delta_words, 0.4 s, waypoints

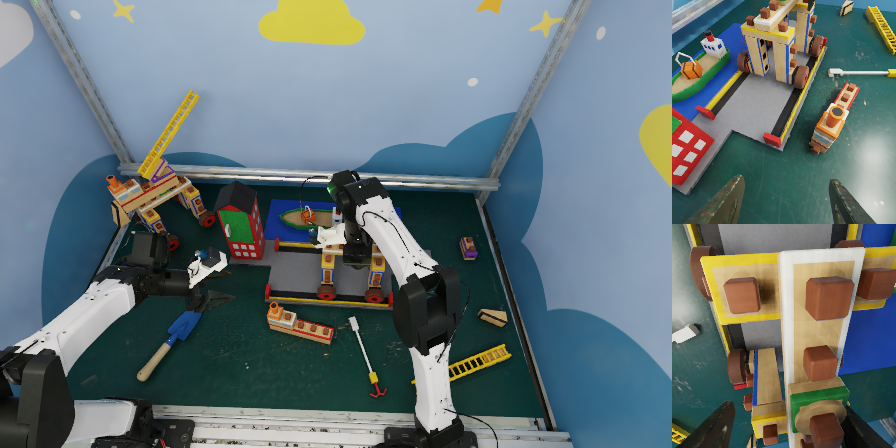R 81 745 508, 10 98 15, 7 -15 99, 69. L -225 750 411, 80 54 26, 32 -1 -95, 61. Camera 901, 3 78 62, 100 -3 0

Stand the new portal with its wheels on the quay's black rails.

R right 1 down 11 near 5 tipnear 3 ccw 1 open 7 L right 0 tipaway 0 open 1
